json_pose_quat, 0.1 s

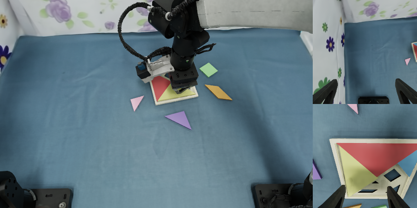R 318 -46 36, 3 2 -100, 98 20 4, 65. L 277 351 316, 46 -1 -89, -2 -100 0, 94. Camera -5 31 497, 47 -3 -88, -2 -100 3
{"right": {"position": [0.318, -0.046, 0.036], "rotation": [0.006, 0.631, 0.775, 0.020], "gripper": 0.065}, "left": {"position": [0.277, 0.351, 0.316], "rotation": [0.001, 0.972, -0.010, 0.235], "gripper": 0.094}}

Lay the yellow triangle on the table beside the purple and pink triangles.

{"right": {"position": [0.315, -0.048, 0.027], "rotation": [0.002, 0.631, 0.775, 0.007]}, "left": {"rotation": [0.001, 0.972, -0.011, 0.236]}}
